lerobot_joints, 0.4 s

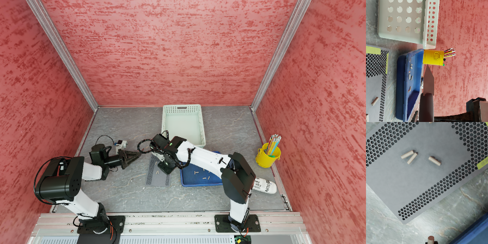R joints 55 104 85 -59 0 4, 223 10 110, 12 17 -98, 77 -63 -1, 4. L joints 6 95 22 46 73 -65, 295 172 105, 35 -93 -14, 5 -13 99, 10. Camera -133 -58 888, 64 -1 -77, -1 -100 0
{"right_j1.pos": 54.8, "right_j2.pos": 104.3, "right_j3.pos": 85.3, "right_j4.pos": -59.1, "right_j5.pos": 0.1, "right_j6.pos": 4.2, "right_grip.pos": 4, "left_j1.pos": 5.8, "left_j2.pos": 94.8, "left_j3.pos": 21.7, "left_j4.pos": 46.4, "left_j5.pos": 73.0, "left_j6.pos": -64.6, "left_grip.pos": 10}

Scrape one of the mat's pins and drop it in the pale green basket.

{"right_j1.pos": 53.7, "right_j2.pos": 95.7, "right_j3.pos": 79.2, "right_j4.pos": -56.4, "right_j5.pos": -0.2, "right_j6.pos": 1.2, "right_grip.pos": 0, "left_j1.pos": -5.9, "left_j2.pos": 95.2, "left_j3.pos": 21.9, "left_j4.pos": 46.3, "left_j5.pos": 72.9, "left_j6.pos": -65.1, "left_grip.pos": 0}
